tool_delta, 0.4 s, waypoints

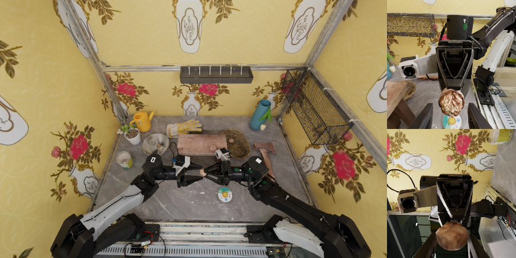R 41 613 271, -100 -1 3, -1 100 -2, 35. L 12 617 275, 100 3 1, 1 -2 -100, 40. Camera 890, -2 77 63, 100 2 0

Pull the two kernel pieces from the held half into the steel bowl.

R500500500500500500491 L509503500500501501499
